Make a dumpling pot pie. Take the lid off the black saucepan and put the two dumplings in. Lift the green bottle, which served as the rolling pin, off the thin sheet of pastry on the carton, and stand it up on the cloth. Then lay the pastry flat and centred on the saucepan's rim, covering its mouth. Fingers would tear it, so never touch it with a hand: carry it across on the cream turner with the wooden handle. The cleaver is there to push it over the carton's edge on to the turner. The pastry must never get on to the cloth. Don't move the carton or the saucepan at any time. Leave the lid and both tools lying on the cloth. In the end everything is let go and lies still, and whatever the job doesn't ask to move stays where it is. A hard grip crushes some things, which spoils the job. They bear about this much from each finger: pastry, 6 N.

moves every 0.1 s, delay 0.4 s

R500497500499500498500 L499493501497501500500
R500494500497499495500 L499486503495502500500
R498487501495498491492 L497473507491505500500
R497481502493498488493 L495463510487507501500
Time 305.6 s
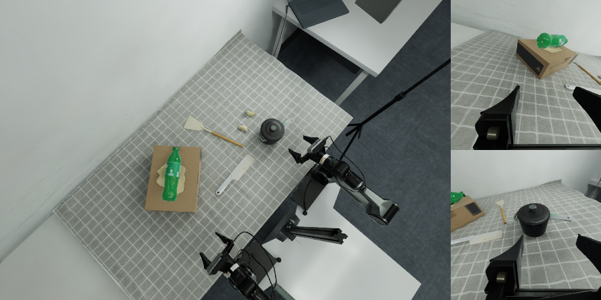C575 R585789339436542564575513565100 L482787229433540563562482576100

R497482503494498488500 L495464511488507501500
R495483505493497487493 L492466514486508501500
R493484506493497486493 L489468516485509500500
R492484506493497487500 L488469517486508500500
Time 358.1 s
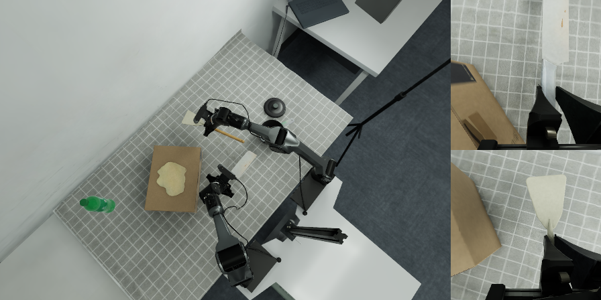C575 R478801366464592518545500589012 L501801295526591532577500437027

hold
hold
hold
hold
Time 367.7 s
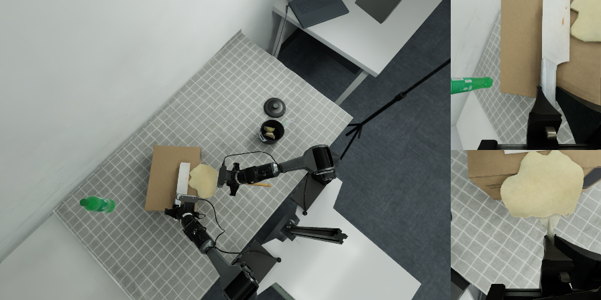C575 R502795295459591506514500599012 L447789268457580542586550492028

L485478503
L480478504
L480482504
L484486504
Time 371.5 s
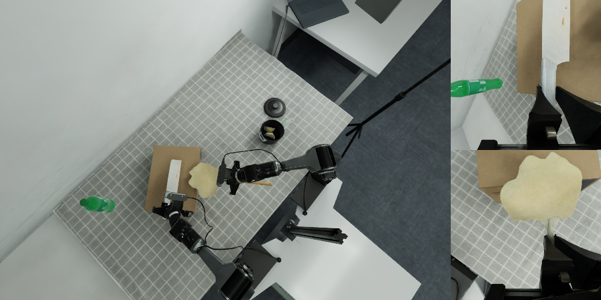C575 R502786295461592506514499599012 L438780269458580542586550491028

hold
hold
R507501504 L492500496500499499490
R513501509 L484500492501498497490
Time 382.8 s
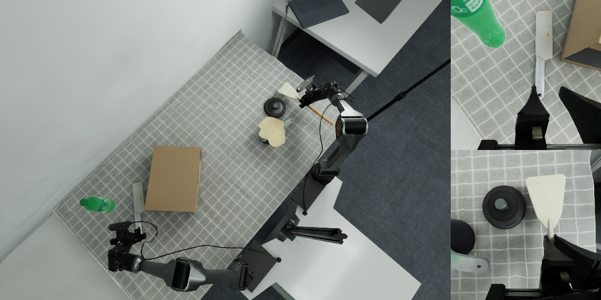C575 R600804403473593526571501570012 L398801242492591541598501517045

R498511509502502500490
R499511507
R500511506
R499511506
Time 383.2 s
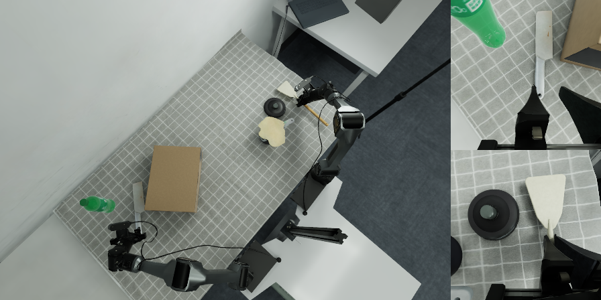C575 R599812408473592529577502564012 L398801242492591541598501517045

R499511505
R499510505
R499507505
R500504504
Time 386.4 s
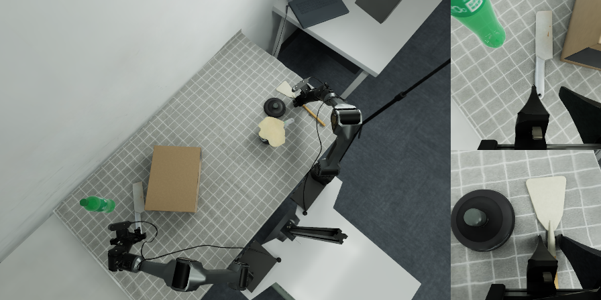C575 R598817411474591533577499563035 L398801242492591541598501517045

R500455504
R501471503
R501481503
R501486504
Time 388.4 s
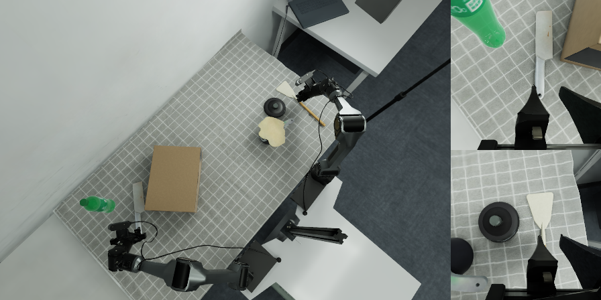C575 R598802410474591532578500563035 L398801242492591541598501517045

hold
hold
hold
hold
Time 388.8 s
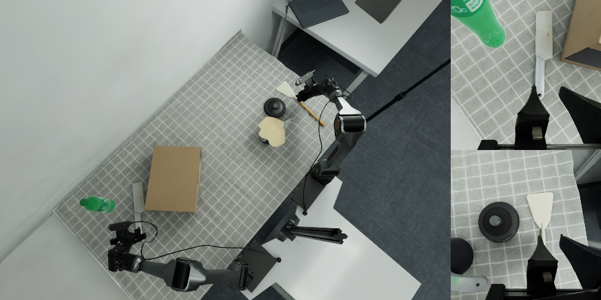C575 R598802410474591532578500563035 L398801242492591541598501517045

hold
hold
hold
hold
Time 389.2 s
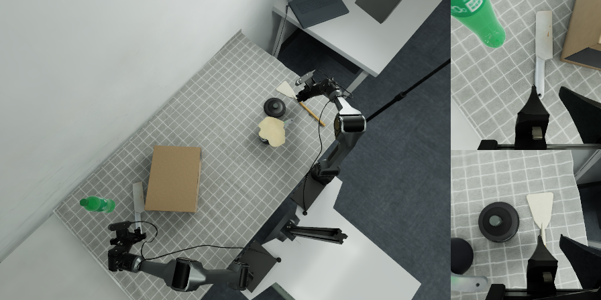C575 R598802410474591532578500563035 L398801242492591541598501517045

done
